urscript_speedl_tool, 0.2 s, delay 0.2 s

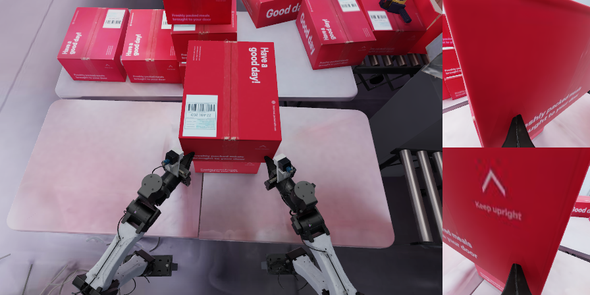R 161 822 339, -47 9 88, 88 0 47, 0. L -94 803 346, 57 8 82, 82 -6 -57, 0. Camera 1248, 1 91 42, 100 -1 0

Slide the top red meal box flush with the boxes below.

speedl(in_tool([0.001, 0.026, 0.043, 0.00, 0.00, 0.00]), a=5) # right
rq_move(255) # right
speedl(in_tool([0.005, -0.027, 0.038, -0.04, 0.00, -0.02]), a=5) # left
rq_move(254) # left
